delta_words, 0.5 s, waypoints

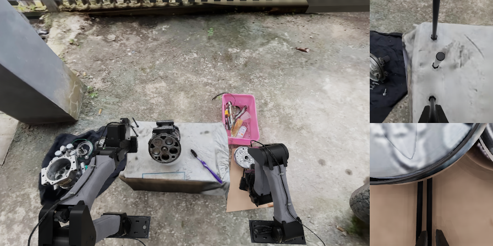R 330 1072 173, 10 89 44, 97 1 -25, 11. L -263 787 304, -1 85 53, 100 0 2, 7. Camera 1106, -2 89 45, 100 2 0

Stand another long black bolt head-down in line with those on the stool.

R left 2 down 4 away 7 tipaway 1 close 1 L right 0 close 7
